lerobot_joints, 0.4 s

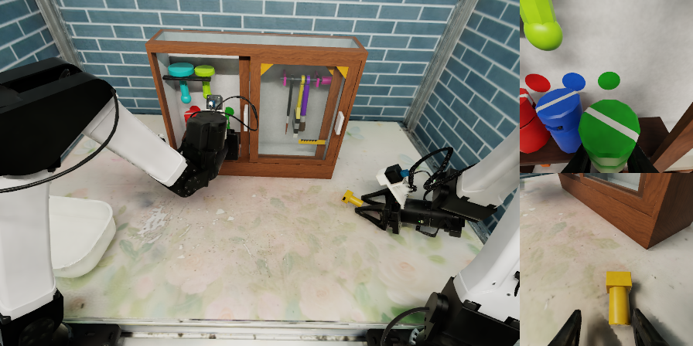R joints -25 112 37 0 -67 -70, 318 -282 23, 48 79 -38, 84 -54 -4, 46. L joints -37 114 52 47 -31 -10, 454 74 132, 97 -8 -22, -7 -100 3, 34. Camera -118 -12 522, 74 -2 -68, 1 -100 3
{"right_j1.pos": -25.4, "right_j2.pos": 111.6, "right_j3.pos": 37.4, "right_j4.pos": 0.2, "right_j5.pos": -67.1, "right_j6.pos": -70.3, "right_grip.pos": 50, "left_j1.pos": -36.7, "left_j2.pos": 113.8, "left_j3.pos": 51.8, "left_j4.pos": 47.0, "left_j5.pos": -31.4, "left_j6.pos": -9.6, "left_grip.pos": 36}

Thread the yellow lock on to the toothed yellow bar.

{"right_j1.pos": -24.0, "right_j2.pos": 112.9, "right_j3.pos": 37.1, "right_j4.pos": 8.4, "right_j5.pos": -65.7, "right_j6.pos": -65.4, "right_grip.pos": 49, "left_j1.pos": -35.3, "left_j2.pos": 116.9, "left_j3.pos": 56.0, "left_j4.pos": 46.0, "left_j5.pos": -28.4, "left_j6.pos": -8.4, "left_grip.pos": 0}
